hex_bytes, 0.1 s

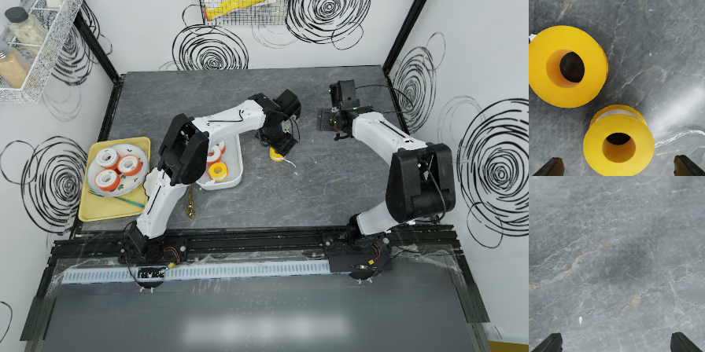R 228 715 573, 6 78 62, 100 0 -10, 78. L 46 785 523, 17 97 19, 76 -1 -65, 77. Camera 841, 0 89 46, 100 0 0

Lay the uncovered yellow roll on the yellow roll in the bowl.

80080080080080080022E800800800800800800245
